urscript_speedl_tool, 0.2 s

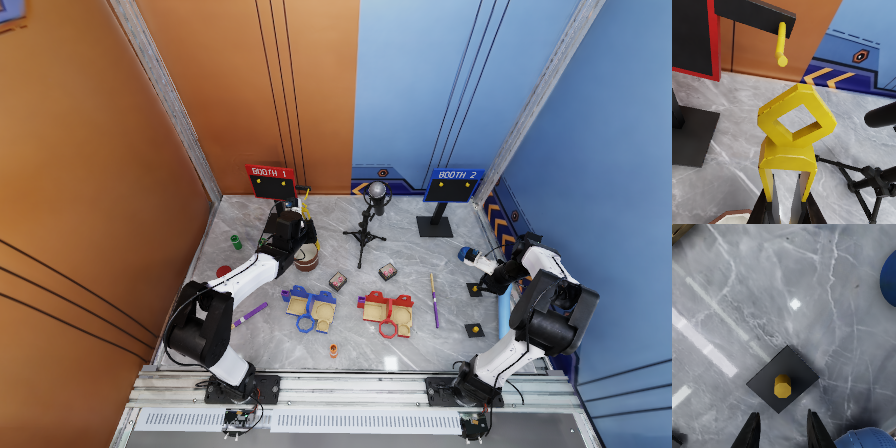R 479 833 415, -17 97 17, 69 -1 72, 30. L -95 712 575, 25 45 86, 95 -30 -12, 19. Camera 892, 0 78 63, 100 1 0

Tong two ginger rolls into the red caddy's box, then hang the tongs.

speedl(in_tool([0.000, 0.000, 0.000, 0.00, 0.00, 0.00]), a=5) # right
rq_move(172) # right
speedl(in_tool([-0.003, -0.005, 0.025, 0.03, 0.00, 0.00]), a=5) # left
rq_move(222) # left
